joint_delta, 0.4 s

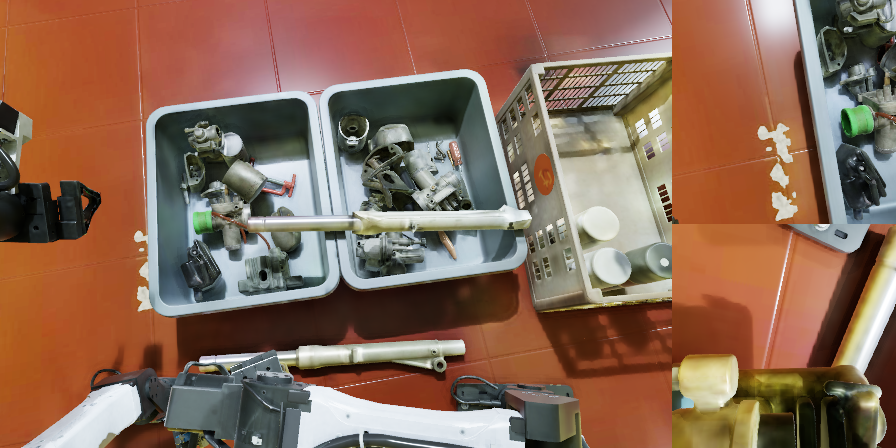R joints 85 111 99 -67 -5 -26, 17 102 130, -8 20 -98, 92 38 0, 74. L joints 13 74 95 -83 7 12, 267 352 296, 48 -1 -88, -1 -100 1, 91. Camera 102 -10 784, 27 2 -96, 2 -100 -1

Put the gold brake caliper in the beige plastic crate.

R429396449482521471459 L500500500500500500501
